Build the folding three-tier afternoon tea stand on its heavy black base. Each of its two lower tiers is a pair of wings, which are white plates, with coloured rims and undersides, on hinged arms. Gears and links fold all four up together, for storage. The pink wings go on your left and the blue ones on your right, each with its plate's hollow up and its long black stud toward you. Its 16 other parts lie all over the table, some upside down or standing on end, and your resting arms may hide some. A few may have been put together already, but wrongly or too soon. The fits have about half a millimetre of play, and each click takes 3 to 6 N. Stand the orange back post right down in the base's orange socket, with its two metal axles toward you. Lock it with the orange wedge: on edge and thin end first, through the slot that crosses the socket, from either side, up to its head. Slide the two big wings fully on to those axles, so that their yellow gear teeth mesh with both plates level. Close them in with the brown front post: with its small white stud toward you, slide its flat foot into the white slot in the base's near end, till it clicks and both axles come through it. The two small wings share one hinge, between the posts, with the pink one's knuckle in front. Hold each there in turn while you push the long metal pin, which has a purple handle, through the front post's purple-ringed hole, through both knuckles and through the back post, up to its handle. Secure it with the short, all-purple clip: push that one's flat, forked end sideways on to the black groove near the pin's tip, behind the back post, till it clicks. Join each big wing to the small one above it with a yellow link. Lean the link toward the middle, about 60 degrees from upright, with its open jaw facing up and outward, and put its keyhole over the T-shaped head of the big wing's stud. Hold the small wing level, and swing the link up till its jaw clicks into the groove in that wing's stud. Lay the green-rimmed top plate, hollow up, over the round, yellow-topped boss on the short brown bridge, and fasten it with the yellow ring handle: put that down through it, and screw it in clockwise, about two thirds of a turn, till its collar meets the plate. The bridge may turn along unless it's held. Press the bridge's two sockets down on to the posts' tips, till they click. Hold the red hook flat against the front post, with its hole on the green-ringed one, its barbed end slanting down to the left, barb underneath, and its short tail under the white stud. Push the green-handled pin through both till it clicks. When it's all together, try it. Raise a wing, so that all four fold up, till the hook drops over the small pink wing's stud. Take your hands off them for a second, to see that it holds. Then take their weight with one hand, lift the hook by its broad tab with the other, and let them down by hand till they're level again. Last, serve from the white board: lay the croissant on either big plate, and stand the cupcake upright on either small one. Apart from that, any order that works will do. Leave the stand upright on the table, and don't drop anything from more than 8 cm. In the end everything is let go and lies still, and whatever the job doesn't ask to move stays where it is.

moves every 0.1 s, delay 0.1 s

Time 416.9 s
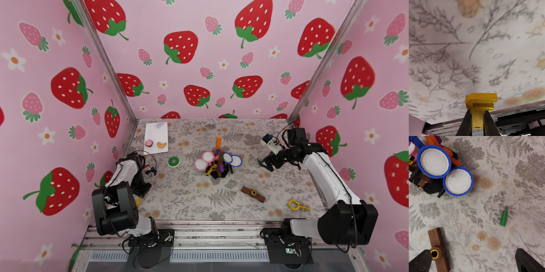C551 R576681355460584536574507566091 L424712320493598480590498457013

R467510512505479510500 L544485510513484486490
R471508510505482509500 L538488508511486487490
R469509510505481510500 L541490508512485486490
R468508511506480511500 L544492509512484485490
